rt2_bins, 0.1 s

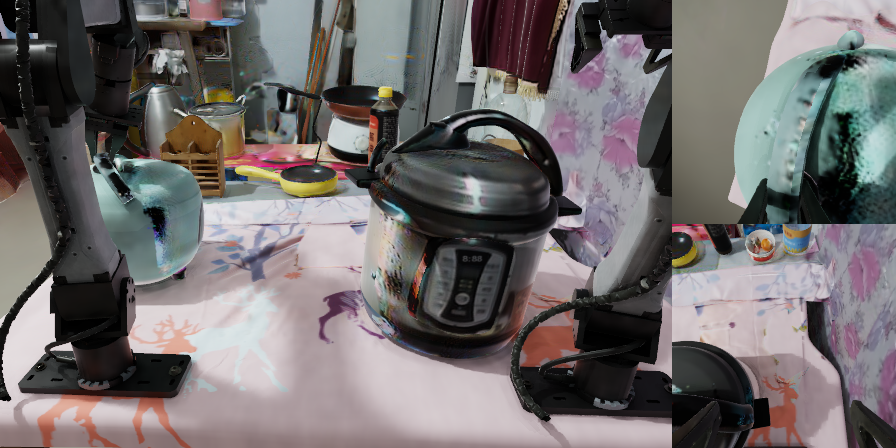R 207 -339 373, 66 0 -75, 0 -100 0, 93. L 272 411 214, 12 33 -94, 35 -90 -28, 22. Camera -467 -2 437, 91 4 -41, 4 -100 1

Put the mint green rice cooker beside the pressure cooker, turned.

0 128 128 128 128 128 128 1 128 128 133 121 125 128 255
